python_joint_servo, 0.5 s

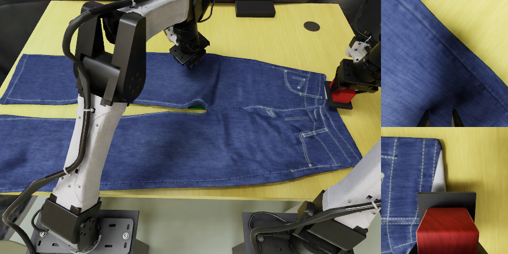R joints -28 114 85 -51 -4 -18, 374 -411 59, 20 -1 -98, -15 -99 -2, 43. L joints -24 142 125 -59 1 -64, 492 8 36, 23 -10 -97, 62 -75 23, 21. Camera -55 3 558, 52 1 -86, 2 -100 0
right.servo_j([-0.483, 1.995, 1.491, -0.889, -0.076, -0.318])
right.gripper.move(0.043)
left.servo_j([-0.416, 2.477, 2.177, -1.024, 0.012, -1.122])
left.gripper.move(0.021)

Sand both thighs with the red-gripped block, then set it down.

right.servo_j([-0.364, 1.729, 1.222, -0.835, -0.053, -0.220])
right.gripper.move(0.000)
left.servo_j([-0.419, 2.496, 2.183, -1.043, 0.007, -1.123])
left.gripper.move(0.020)
